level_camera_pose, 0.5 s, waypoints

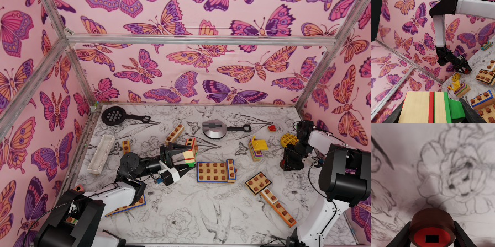R 464 851 474, -3 100 7, -25 6 -97, 51. L 24 608 363, 97 -17 16, 23 83 -51, 63. Camera 879, 1 77 64, 100 -1 0
R616713369497600507475506403051 L506652341597483516523583449063

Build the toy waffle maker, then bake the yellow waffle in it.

R617717366499600501474501404036 L506652341597483516523583449049
